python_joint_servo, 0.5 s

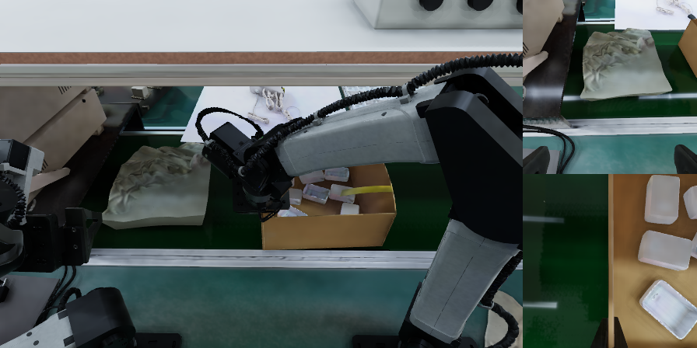R joints 54 96 62 -36 25 46, 271 11 79, 52 1 -85, 5 -100 2, 3. L joints -53 8 53 -91 -41 -35, 106 284 225, 84 -2 -55, -2 -100 0, 94. Camera -158 1 559, 73 2 -68, 1 -100 -1
right.servo_j([0.943, 1.676, 1.083, -0.623, 0.432, 0.800])
right.gripper.move(0.003)
left.servo_j([-0.929, 0.144, 0.925, -1.591, -0.721, -0.609])
left.gripper.move(0.094)

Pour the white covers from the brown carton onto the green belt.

right.servo_j([0.942, 1.646, 1.113, -0.659, 0.444, 0.794])
right.gripper.move(0.000)
